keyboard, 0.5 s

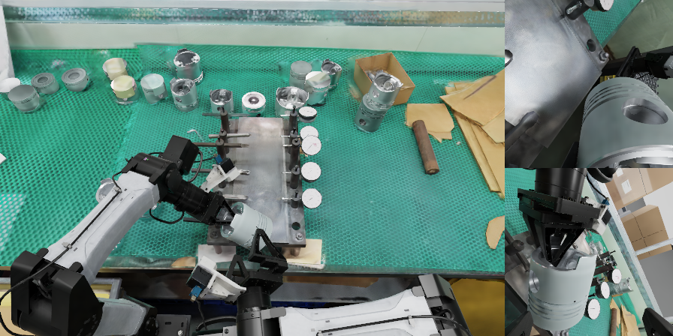R -9 580 204, -10 21 97, 47 -85 23, 95. L -48 650 297, 74 65 -13, 50 -68 -55, 12. Camera 857, 0 83 56, 100 0 0

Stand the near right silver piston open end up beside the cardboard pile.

R> f2 L> a2 f6 s1 k1 q1 j1 x12
